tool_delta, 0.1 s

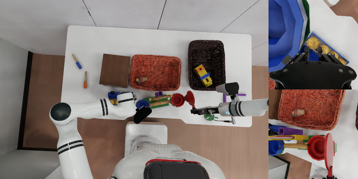R 293 751 -46, -50 86 -9, 85 51 16, 16. L -32 875 -5, 0 100 0, -77 0 -64, 18. Camera 955, -1 100 8, 100 1 0

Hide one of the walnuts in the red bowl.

R500500500500500500484 L500501502500500500502
